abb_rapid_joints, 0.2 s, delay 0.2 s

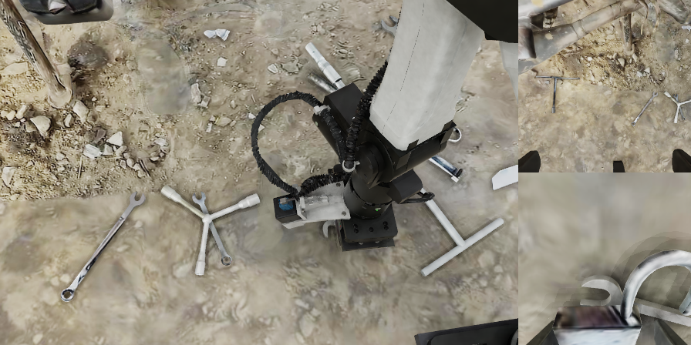R joints 22 134 37 8 0 -65, 219 -191 19, 2 1 -100, 100 -4 1, 68. L joints 12 76 98 -84 6 12, 272 321 509, 47 -1 -88, -3 -100 0, 94. Camera 0 -5 698, 42 -9 -90, -15 -99 3
T_ROB_R: MoveAbsJ [22.4,134.0,36.7,8.4,-0.1,-65.4], vmax, fine, tool0;
T_ROB_R: g_MoveTo 68.0;
T_ROB_L: MoveAbsJ [12.4,76.2,97.6,-83.8,6.2,12.3], vmax, fine, tool0;
T_ROB_L: g_MoveTo 94.0;

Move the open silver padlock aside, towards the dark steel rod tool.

T_ROB_R: MoveAbsJ [22.5,134.2,36.5,7.4,0.0,-65.4], vmax, fine, tool0;
T_ROB_R: g_MoveTo 67.8;
